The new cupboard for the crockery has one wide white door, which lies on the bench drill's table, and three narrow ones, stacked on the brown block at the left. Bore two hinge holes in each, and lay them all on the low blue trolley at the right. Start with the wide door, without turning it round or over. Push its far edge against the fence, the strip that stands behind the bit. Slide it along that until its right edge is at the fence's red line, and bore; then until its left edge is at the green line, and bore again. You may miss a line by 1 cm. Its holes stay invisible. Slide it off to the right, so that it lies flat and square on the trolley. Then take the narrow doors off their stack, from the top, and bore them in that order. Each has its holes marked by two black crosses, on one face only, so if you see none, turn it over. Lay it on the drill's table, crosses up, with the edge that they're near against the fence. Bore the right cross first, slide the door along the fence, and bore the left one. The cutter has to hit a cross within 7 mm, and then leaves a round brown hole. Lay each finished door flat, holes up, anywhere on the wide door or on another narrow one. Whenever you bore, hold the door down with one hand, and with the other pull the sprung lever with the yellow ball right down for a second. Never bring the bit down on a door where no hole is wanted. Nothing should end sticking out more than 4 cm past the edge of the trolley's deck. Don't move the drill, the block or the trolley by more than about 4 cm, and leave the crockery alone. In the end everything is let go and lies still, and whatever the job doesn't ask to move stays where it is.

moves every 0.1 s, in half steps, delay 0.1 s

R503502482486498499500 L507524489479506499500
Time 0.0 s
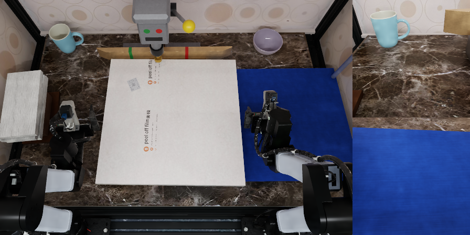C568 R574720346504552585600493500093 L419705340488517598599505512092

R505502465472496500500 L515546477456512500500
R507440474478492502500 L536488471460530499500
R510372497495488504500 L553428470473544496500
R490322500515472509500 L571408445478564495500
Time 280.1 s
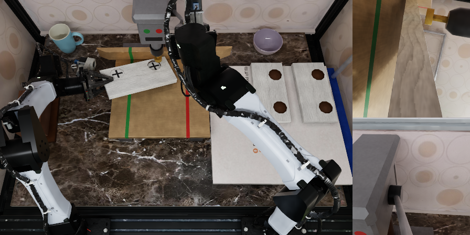C568 R508634365490525596599501510032 L448698362595518525513403518018

L457500586529488517490
L457498589528488516490
L462494590526488513490
L463494591524488511490
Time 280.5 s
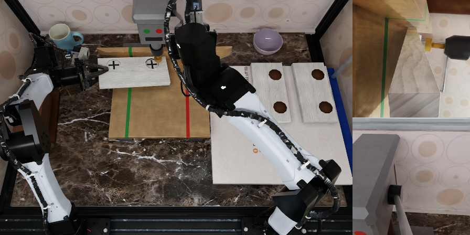C568 R508634365490525596599501510032 L443699373593520530518402509018

L474498570524488517514
L484502547524490520514
L491512528523490525525
L499528514521492529514
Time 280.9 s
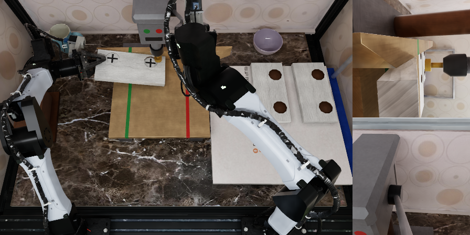C568 R508634365490525596599501510032 L440699381592520534522403496033

L503536507519492533520
L510542502519494536514
L513546497519494536521
L516540495520496538514
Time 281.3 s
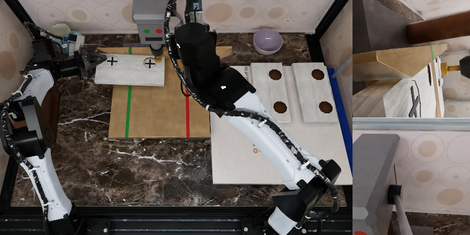C568 R508634365490525596599501510032 L440703383589526538533407486059

L518536491522498536520
L519526492522498536513
L518524491521498535517
L514536491515498534511
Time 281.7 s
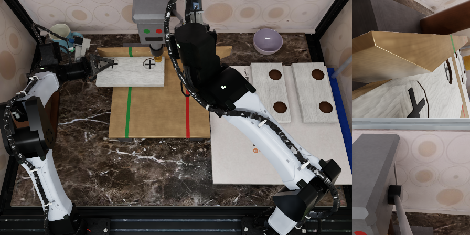C568 R508634365490525596599501510032 L443708382586533540545414475083

L487534487508490529506
L461528483503482526500
L433518477499476524500
L411506479499470524500
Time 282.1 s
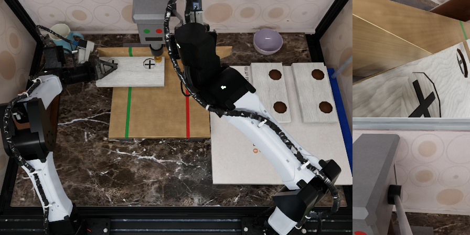C568 R508634365490525596599501510032 L443711380582538542553421469091

L418498479505460535500
L442500473510452544500
L473498473514446556468
L492490483519442562468
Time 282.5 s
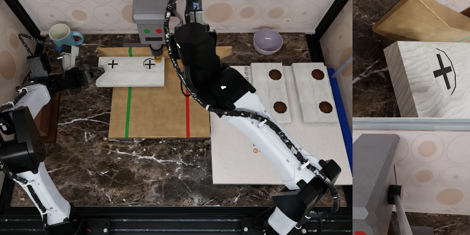C568 R508634365490525596599501510032 L432710375568546556568431475084

L494486492523438564482
L485488494526432564500
L469492497523434556500
L461494496520436550500
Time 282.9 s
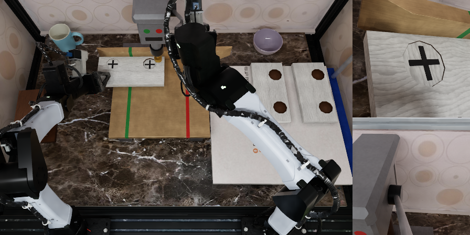C568 R508634365490525596600501510032 L437707371542554573588457481060

L457494501514448533500
L456496500509460521500
L459498500506470511500
L462502495502474506500
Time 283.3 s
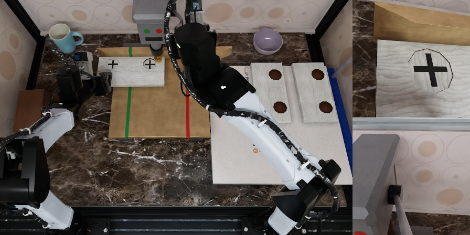C568 R508634365490525596600501510032 L437706372522554581596473492060

L470506491501478504500
L474506490500480503500
L478504492501484502500
L485498497501488502500
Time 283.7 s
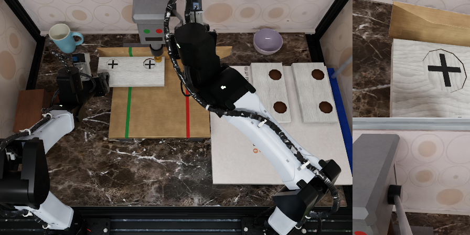C568 R508634365490525596600501510032 L435706371517554583597474497060

L490498500501492502500
L496498501
hold
hold
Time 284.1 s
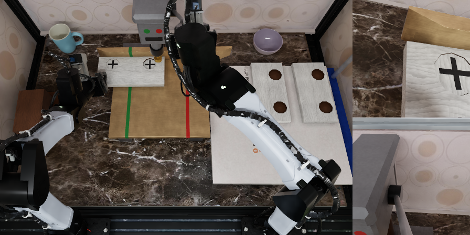C568 R508634365490525596600501510032 L432706371512553584597475502060

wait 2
L512514506
L522524511497502500500
L532524510
L538526508
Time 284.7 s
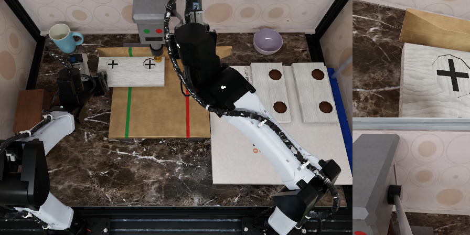C568 R508634365490525596600501510032 L434706371512553584597475501060

L542524507
L543520509
L544518510
L553518511
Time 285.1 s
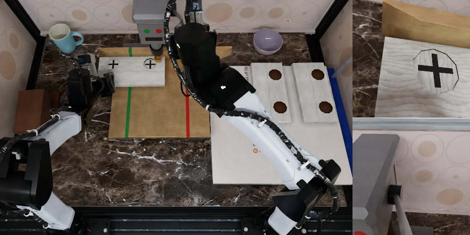C568 R508634365490525596600501510032 L439707371511553584597476502060

L553518511497504497500
L547518511496504495500
L532516510496504495500
L524516511495504497500
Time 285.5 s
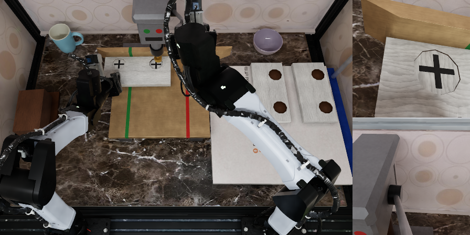C568 R508634365490525596600501510032 L444707371510553585597477503060

L522516511496506498500
L520516509496506498500
L520518509496506498500
L520516509496506498500
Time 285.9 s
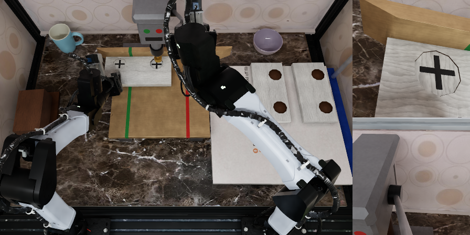C568 R508634365490525596600500510032 L444707372509553585597476504060

L519516505496506498500
L518512501496506498500
L515510496496506498500
L512508496496506498500
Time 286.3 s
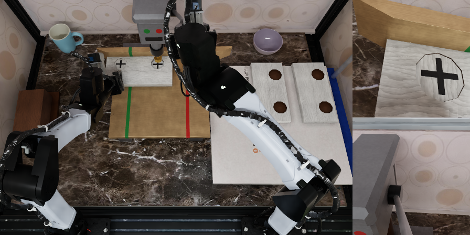C568 R508634365490525596600500510032 L445708373510553584597476504060

L507508497
L502506496
L500506497
L497506497
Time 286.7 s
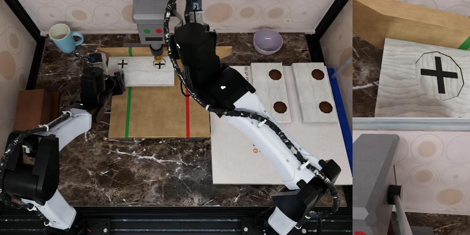C568 R508634365490525596600500510032 L447708373512553584597475502060

L497506497
L497506497
L497506497
L497506497
L497506497
L497506497
L497504497
L497504497
L484496493499504508500
L470486488501508517500
L467486488502514524500
